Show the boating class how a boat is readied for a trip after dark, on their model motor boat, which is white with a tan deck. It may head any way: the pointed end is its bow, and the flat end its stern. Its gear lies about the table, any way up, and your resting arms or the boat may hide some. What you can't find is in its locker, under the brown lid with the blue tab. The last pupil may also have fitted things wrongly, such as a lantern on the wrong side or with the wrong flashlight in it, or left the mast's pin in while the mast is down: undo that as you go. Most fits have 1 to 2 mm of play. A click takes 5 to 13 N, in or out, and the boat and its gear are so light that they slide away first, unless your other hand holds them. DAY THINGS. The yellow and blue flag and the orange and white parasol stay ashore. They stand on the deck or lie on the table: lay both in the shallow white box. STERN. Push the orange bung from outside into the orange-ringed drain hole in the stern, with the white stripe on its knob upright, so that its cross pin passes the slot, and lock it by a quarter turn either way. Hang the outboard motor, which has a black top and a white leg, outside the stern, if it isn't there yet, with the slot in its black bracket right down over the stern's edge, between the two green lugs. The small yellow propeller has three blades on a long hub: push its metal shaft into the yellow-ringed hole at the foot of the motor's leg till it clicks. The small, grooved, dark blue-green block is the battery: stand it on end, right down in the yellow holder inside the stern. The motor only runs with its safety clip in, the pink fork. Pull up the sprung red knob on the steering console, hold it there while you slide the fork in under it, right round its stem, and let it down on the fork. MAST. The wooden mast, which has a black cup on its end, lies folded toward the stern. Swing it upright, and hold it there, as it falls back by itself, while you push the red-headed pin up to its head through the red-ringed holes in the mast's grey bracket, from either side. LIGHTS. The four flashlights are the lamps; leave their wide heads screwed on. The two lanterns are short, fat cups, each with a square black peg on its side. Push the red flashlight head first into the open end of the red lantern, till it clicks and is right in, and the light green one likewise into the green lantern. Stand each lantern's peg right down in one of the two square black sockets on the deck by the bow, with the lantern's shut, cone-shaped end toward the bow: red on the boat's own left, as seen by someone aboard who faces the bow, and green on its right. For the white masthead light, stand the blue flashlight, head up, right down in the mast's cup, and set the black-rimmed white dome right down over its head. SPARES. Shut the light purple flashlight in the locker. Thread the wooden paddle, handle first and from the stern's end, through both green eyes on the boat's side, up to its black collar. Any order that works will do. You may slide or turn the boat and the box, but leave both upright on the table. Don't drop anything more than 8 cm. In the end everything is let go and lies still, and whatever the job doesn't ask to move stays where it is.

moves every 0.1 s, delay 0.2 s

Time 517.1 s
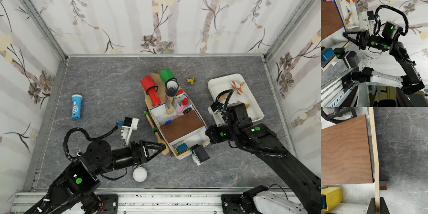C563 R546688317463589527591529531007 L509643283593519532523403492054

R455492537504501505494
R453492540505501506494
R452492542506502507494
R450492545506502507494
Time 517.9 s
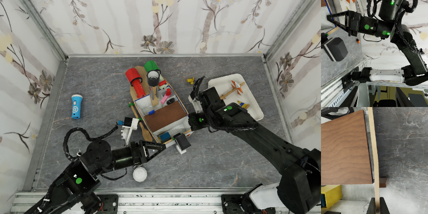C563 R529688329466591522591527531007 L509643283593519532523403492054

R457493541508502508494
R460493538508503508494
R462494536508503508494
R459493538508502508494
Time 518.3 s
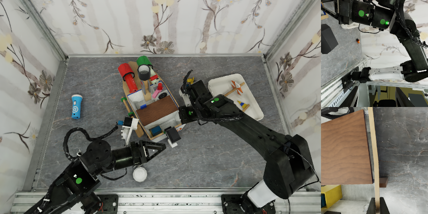C563 R520688336466591521591527532007 L509643283593519532523403492054

R460494537508502508494
R467494531508502508494
R469495528508502508494
R471495527508503508494
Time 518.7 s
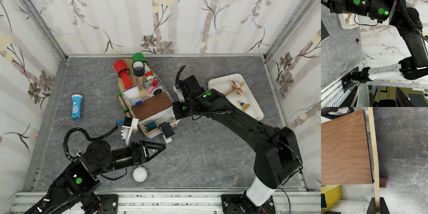C563 R515688341466591521591527532007 L509643283593519532523403492054

R470495528508502508494
R470495528508502508494
R470495528508502508494
R471496527508502508494
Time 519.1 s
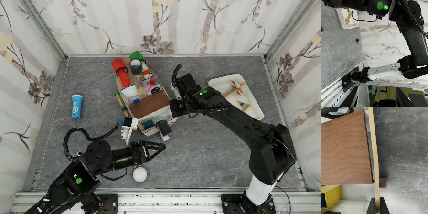C563 R512688343466591521591527532007 L509643283593519532523403492054

R471496527508502508494
R473496525508502508494
R475496524508502508494
R476496522508502508494
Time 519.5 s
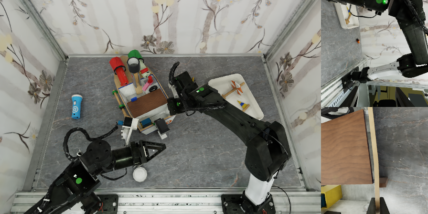C563 R510688345466591521591527532007 L509643283593519532523403492054

R477496522508502508494
R477496522508502508494
R477496522508502508494
R479496521508502508494
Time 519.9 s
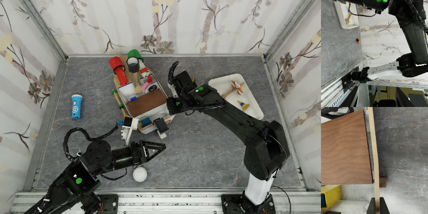C563 R509688345466591521591527531007 L509643283593519532523403492054

R482496519508502507494
R485496518508501507494
R486496517508501506494
R486496517507501506494
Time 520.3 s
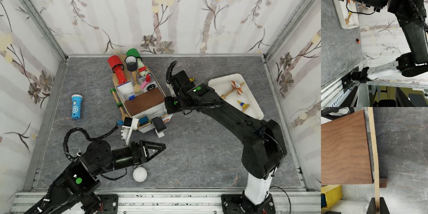C563 R507688346465591522591528531007 L509643283593519532523403492054

R487496516507501506494
R489496515507500505494
R490496514506500505494
R492496512506500504494
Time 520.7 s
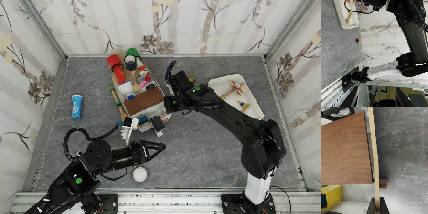C563 R506688347464590524591529530007 L509643283593519532523403492054

R493496511506500504494
R494496510505500503494
R495496509505500503494
R495496509505500503494
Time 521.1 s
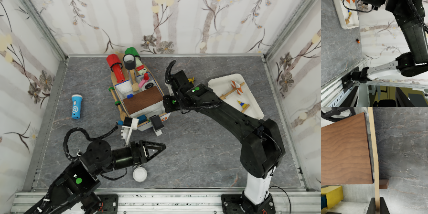C563 R505688348463589525591530530007 L509643283593519532523403492054

R496496508505500503494
R497496507504499502494
R498496506503499502494
R499496504
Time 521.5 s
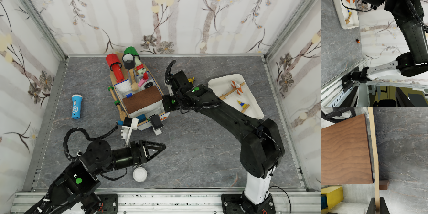C563 R504688349461588526590530531007 L509643283593519532523403492054

R500497503
R500497502
R501497501
R501497500
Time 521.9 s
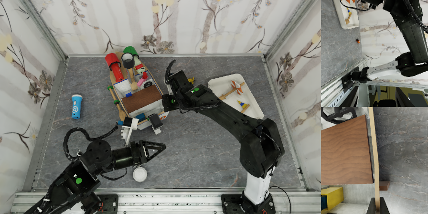C563 R504688350460588528590531531007 L509643283593519532523403492054

R501497500
R500497500
R500497500
R500497500
R500497500
R501497500
R500497500
R502499498
R503501495499500499494
R504503493
R505504491498499499494
R506504491498500499523
R506504492497500499523
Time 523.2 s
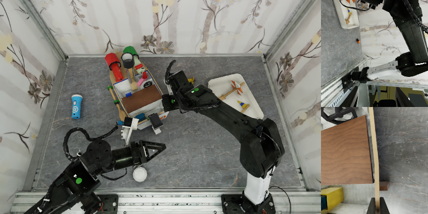C563 R503688350460587528590531531007 L509643283593519532523403492054

R506504491496500498517
R508505487494501497500
R509507484493501496500
R510508484492501496500
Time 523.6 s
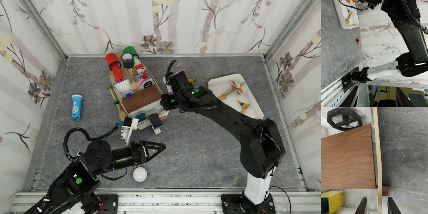C563 R502687352458585532589531534028 L509643283593519532523403492054

R511508485492501496500
R510507486493501496500
R508505487494501497500
R506502490495501498500
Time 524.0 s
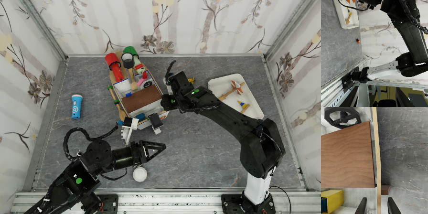C563 R503688351459586530589531534028 L509643283593519532523403492054

R504499494497501499500
R503500495
R502501497
R501502498
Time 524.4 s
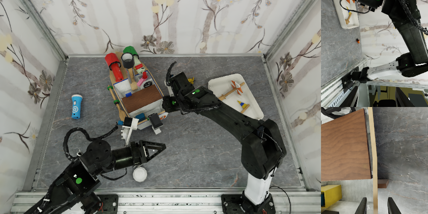C563 R504689349460588528590531532028 L509643283593519532523403492054

R501502498
R501502498
R501502498
R501502498
R501502498
R501502498
R501502498
R501502498
R501502499
R508489495
R515477491
R516468491501499501500
R516464494504497502500
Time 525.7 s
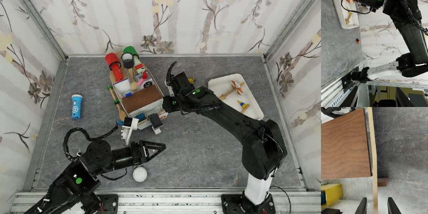C563 R505688348461588527590531531028 L509643283593519532523403492054

R506470509510493505500
R498475522516490507500
R490481533521487510500
R484481541525485512500
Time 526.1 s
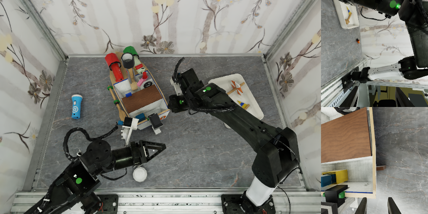C563 R510679344460588525589532533028 L509643283593519532523403492054

R479477546528483514500
R476474550530482516500
R476477550530481515500
R476482549530481515500
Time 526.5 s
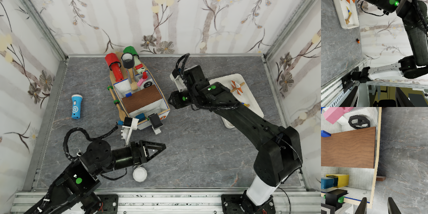C563 R509676350449581530581533548028 L509643283593519532523403492054

R476483548530481514500
R476479548531481515500
R476475548531481516471
R476469549533481516471
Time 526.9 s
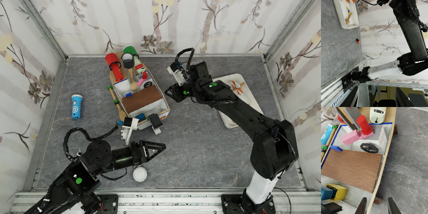C563 R505674358436569534568532566028 L509643283593519532523403492054

R477466548534482517490
R478466546534481517500
R479469542532482516500
R481472538530484514500
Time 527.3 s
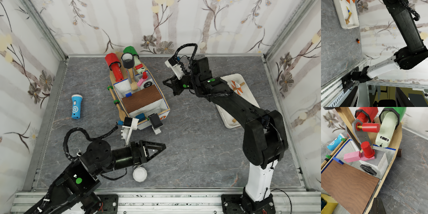C563 R501671368423553534553525581000 L509643283593519532523403492054

R484475530526487512500
R484478523522490509500
R484482518519493508500
R485486516516495506500
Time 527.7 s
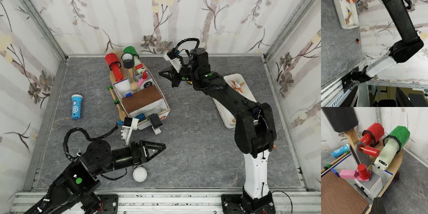C563 R497667376413539530539516591000 L509643283593519532523403492054

R486490515514496505500
R486491515513497505500
R487492515513497505500
R486493514512498505500
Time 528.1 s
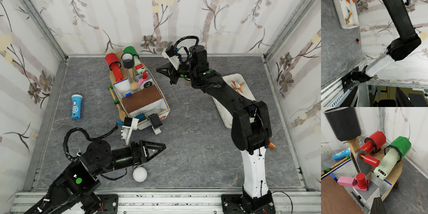C563 R495665378411535529535511593000 L509643283593519532523403492054

R487493512512498504500
R488493510511498504500
R490492509511498504500
R492492509511499504500
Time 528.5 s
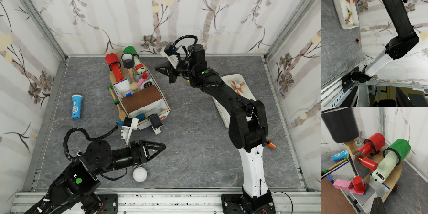C563 R493665380410533528533510594000 L509643283593519532523403492054

R493493509510499503500
R493494509510499503500
R493494508509499503500
R495493506508499503500
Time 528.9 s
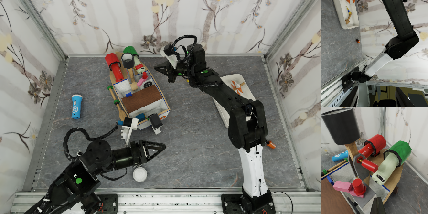C563 R493665380410532528533509594000 L509643283593519532523403492054

R497491504507500503500
R499490503505500502500
R500492502504500502500
R500496501
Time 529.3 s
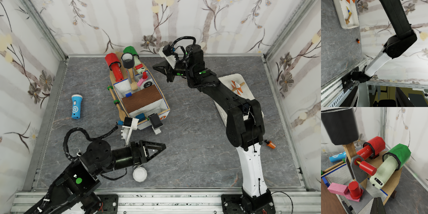C563 R491664381409528530532503595000 L509643283593519532523403492054

R500498500
hold
hold
hold
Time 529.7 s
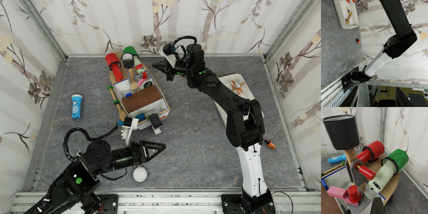C563 R491663382408527530531501595000 L509643283593519532523403492054

R492502503
R484503506
R476505510
R475511509497502498500
R483516507494503498500
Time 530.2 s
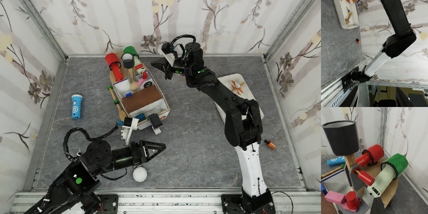C563 R488661383408524530530498595000 L509643283593519532523403492054

R489517505493503497500
R491515505494504498500
R495512505495504498500
R494511500495503498500
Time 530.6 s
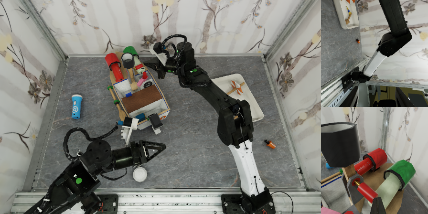C563 R481662384407524529530498596000 L509643283593519532523403492054

R494510497495502498500
R496510498495503498500
R496509496495502498500
R495509493495502499500
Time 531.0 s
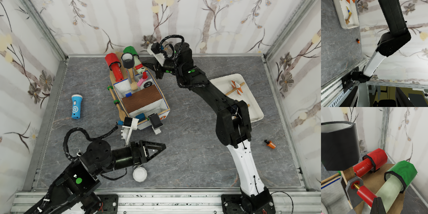C563 R480662384408525530531498595000 L509643283593519532523403492054

R495509493495501499500
R492508491495501499500
R489501489497500499500
R492501492497501499500
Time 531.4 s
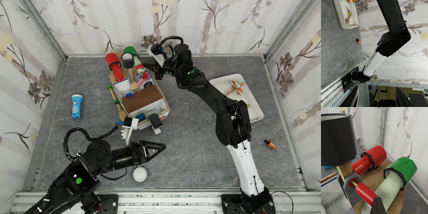C563 R479665384409526531532499595000 L509643283593519532523403492054

R497501496497501499500
R499500497497501500500
R500500497497501500500
R500500497497501500500
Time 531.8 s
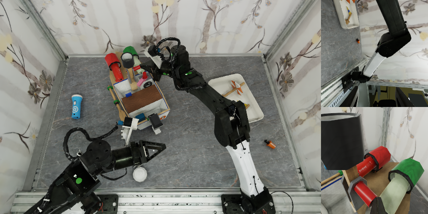C563 R477665383408526530531499595000 L509643283593519532523403492054

R500500497497501499500
R499499497
R499497497
R500497497
R500496497
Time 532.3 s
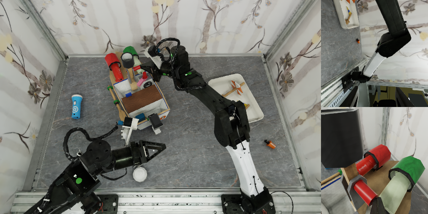C563 R477666383409527531532501595000 L509643283593519532523403492054

R500495497
R499494498
R499494498
R499496498
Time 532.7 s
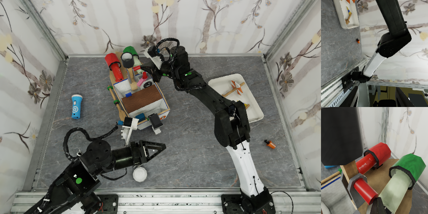C563 R477666382409528531533502594000 L509643283593519532523403492054

R499496499
R499496499
R499496499
R499497499
R508499503505498497500
R516502507509497493500
R518505508514495490500
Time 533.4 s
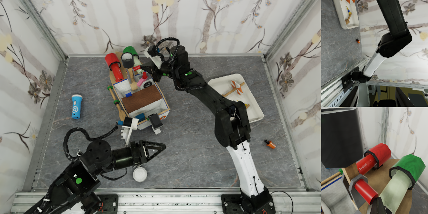C563 R477666382409529531533502594000 L509643283593519532523403492054

R518507509518494489500
R517510509521494488500
R518514511521494487500
R515516511520495488500
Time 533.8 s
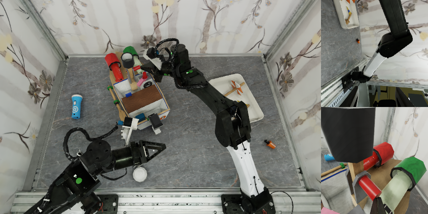C563 R478666380410532529526489596000 L509643283593519532523403492054

R512515510520495489500
R509521509518495489500
R508524508517496488500
R504527507512498491500
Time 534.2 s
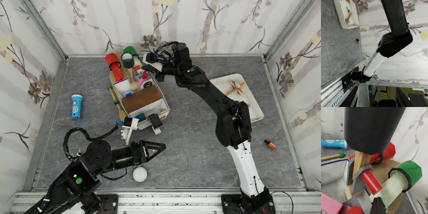C563 R479668380411535529516466593000 L509643283593519532523403492054

R502531508507500493500
R502531509503502495500
R500531511501502496500
R499530514499502496500
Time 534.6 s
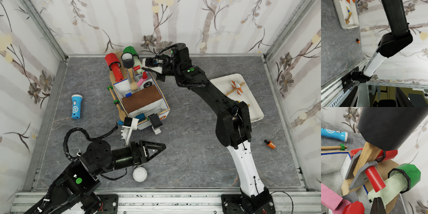C563 R480669379411536529511456589000 L509643283593519532523403492054

R501529515499502497500
R502530517498503496500
R502530515497502496500
R501529516497502496500
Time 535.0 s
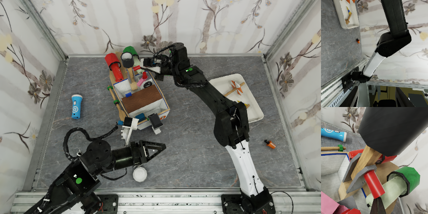C563 R478669380411536530511454588000 L509643283593519532523403492054

R501531516497503496500
R501534514496503496500
R502536512495502495500
R503537511495502495500
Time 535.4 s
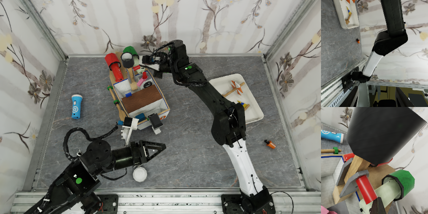C563 R477667382411534531512452587000 L509643283593519532523403492054

R504537509495502495500
R505537508495502495500
R505536509496502496500
R505536509496502496500
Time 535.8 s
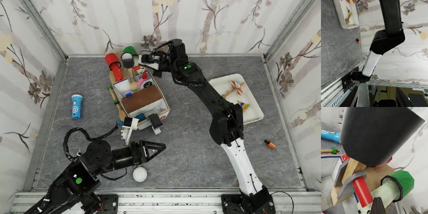C563 R476667383411535531511452587000 L509643283593519532523403492054

R504533508496502496500
R504524507497502497500
R504512505
R504512503498502498500
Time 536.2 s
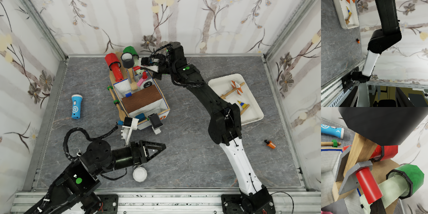C563 R476673384412537530511454588000 L509643283593519532523403492054

R502512501
R502511500
R502511500
R501510499
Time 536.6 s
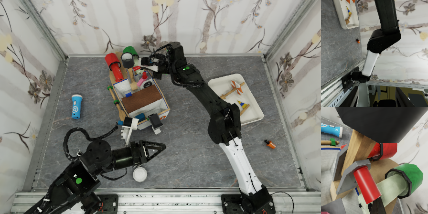C563 R476673384413537531511453588000 L509643283593519532523403492054

R501509498497500499500
R501509498497500499500
R501508498497500499500
R501507497497500498500
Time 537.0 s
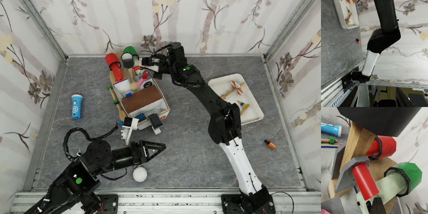C563 R477674385412536532512452587000 L509643283593519532523403492054

R500506496496500498500
R500506496496500498500
R499505497497500499500
R499505497497500499500
R499505497497500499500
R499505497497500499500
R500505497497500499500
R499505497497500499500
R499504497497500499500
R499505497497500499500
R499504497
R499504497
R504500500
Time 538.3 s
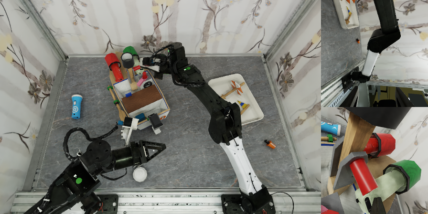C563 R477674386413537532512453587000 L509643283593519532523403492054

R510496503499501499500
R511498495
R509497488499500499500
R505491483
R496470485507497504500
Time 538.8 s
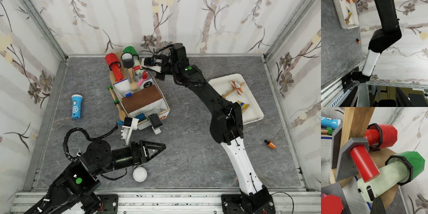C563 R481679386415543532513458590000 L509643283593519532523403492054

R493472488507496505500
R489473491508495506500
R486476493507495506500
R485479493507495506500
